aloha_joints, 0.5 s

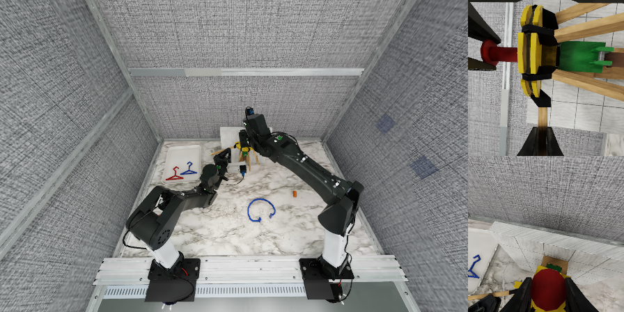R joints 40 115 118 -37 23 14, 472 9 317, 85 19 -50, 22 -97 1, 34. L joints -29 101 43 63 -8 88, 440 91 237, 93 -35 11, 9 -8 -99, 10. Camera -57 67 796, 64 0 -77, 0 -100 0
[-0.502, 1.756, 0.751, 1.106, -0.143, 1.544, 0.11, 0.697, 2.000, 2.064, -0.640, 0.410, 0.245, 0.37]

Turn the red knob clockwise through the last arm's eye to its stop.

[-0.502, 1.753, 0.752, 1.099, -0.120, 1.549, 0.30, 0.694, 2.001, 2.060, -0.637, 0.419, 0.248, 0.55]
